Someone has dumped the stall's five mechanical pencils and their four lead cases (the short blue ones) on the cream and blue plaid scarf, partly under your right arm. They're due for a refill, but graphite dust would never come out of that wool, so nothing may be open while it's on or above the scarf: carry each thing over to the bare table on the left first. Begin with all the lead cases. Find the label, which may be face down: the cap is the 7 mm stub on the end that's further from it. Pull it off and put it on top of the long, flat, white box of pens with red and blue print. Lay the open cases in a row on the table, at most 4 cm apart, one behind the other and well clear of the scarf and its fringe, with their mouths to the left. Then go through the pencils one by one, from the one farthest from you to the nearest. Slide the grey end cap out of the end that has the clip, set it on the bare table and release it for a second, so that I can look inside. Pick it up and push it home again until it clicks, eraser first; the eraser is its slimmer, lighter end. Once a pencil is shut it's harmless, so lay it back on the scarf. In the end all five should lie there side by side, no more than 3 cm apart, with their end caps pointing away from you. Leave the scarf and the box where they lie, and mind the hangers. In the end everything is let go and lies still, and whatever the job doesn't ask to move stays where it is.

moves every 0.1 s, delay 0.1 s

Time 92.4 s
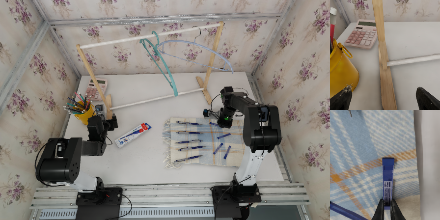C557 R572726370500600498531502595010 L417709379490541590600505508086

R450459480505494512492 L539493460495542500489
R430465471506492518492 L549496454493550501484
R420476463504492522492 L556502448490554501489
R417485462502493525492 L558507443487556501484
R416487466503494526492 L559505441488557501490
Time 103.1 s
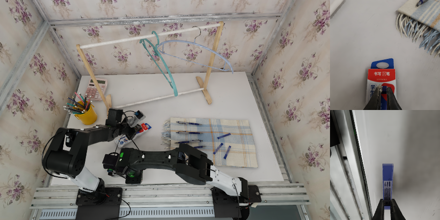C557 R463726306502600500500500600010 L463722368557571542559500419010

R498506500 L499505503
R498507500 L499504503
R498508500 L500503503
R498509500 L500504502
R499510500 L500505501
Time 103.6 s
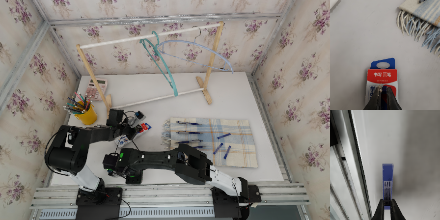C557 R463727306503600500500500600010 L463724369557571542559500419010

R500511499 L499507499
R500511499 L498509498
R500500500 L500500500500500500500
R500500500 L500500500
hold
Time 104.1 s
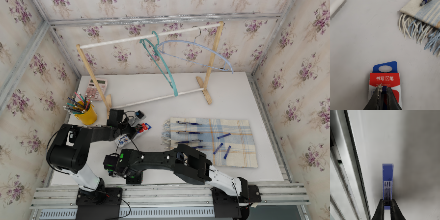C557 R463729306503600500500500600010 L464724370558569543559501419010

hold
L498501499
L498501498
R498501500 L499501498
R498503499
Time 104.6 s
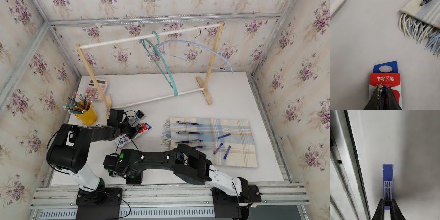C557 R463729306503600500500500600010 L464724370558570543559501419010

R498505499
R499506499
R500508499
R501509499
R501510499
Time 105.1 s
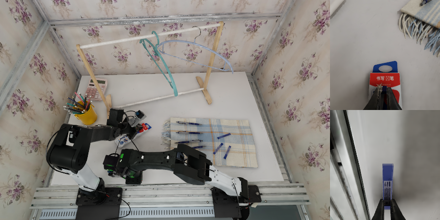C557 R463729306502600500500500600010 L464724370558570543559501419010

R502511499
R502513499
R503514499
R500500500500500500492
R500500500
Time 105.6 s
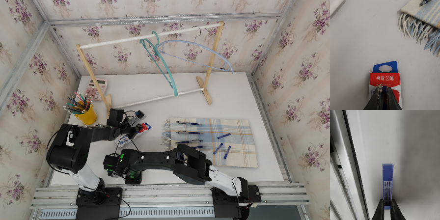C557 R462729306500600500500500600010 L464724370558570543559501419010

hold
hold
R499500500500500500514 L499500500500500500514
R499500500500500501509 L500500500500500500510
R499500500500500500506 L500500500501500500506
L501498502
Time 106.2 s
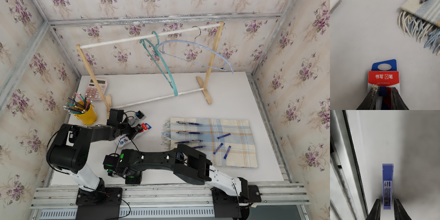C557 R462729306500600500500500600018 L463724369557571542559500419021

L501498502
L501498502
L501498502
R504486502 L498491499
R509471504500502500500 L495484496
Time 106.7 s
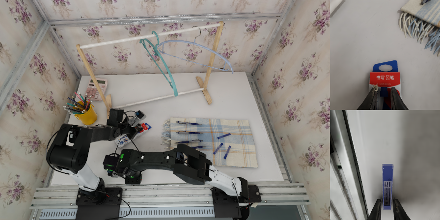C557 R462729306500600500500500600018 L463724370557570543559501419021

R533464511500515500500 L493478490500502499500
R555457517500527502500 L491476485499504499500
R575456524501540503500 L493482474498509498500
R576460527502547505500 L496487465497513497500
R573472526503552506500 L499491457497517496500
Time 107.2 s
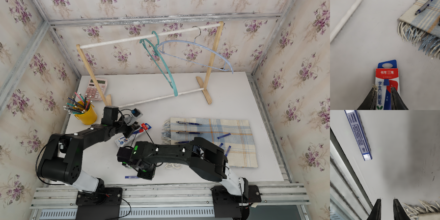C557 R485719312505600499532500595018 L460714367559567544557505418021

R574481525502556504500 L499493452497519495500
R574489524502560504500 L501493451497520494500
R572492524502562504500 L501492451497521494500
R570496522503563503507 L502491450497521493505
R568499521502564503507 L502491449497522493505
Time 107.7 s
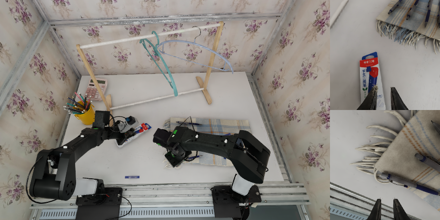C557 R517715322504600498589498546021 L457709354569565533540504408022

R567501521502564503507 L503490447496522493500
R568503520502564502500 L503490446496522492500
R566503519502562502505 L503488447496521492500
R565503518502560502500 L502485449496520491500
R555503514502551502500 L504486462497515492500
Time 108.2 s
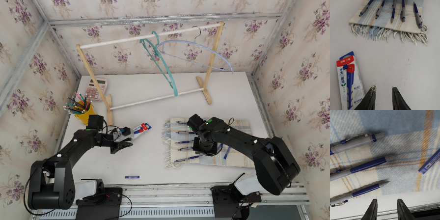C557 R546717331502600497593497463030 L456707338576563516519503402025

R545502511502542502500 L505487475497510493500
R524501504502524501500 L506488486498506494500
R509500501502512501500 L505488492498504494500
R500499497502504501500 L505489495498502494500
R500499497 L504489496498502495500
